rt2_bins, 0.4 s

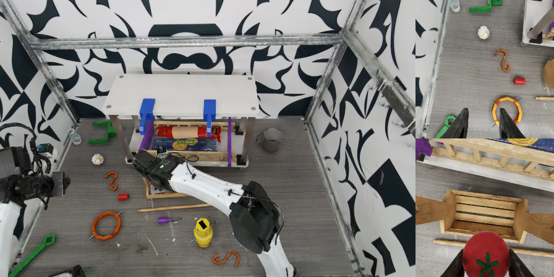R 317 55 138, 48 8 -87, 19 -98 1, 48. L 268 367 225, 57 5 -82, 9 -100 0, 36. Camera -110 -83 889, 63 0 -77, -1 -100 -1

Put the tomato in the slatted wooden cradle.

0 139 139 128 131 123 140 137 128 128 128 128 128 128 155
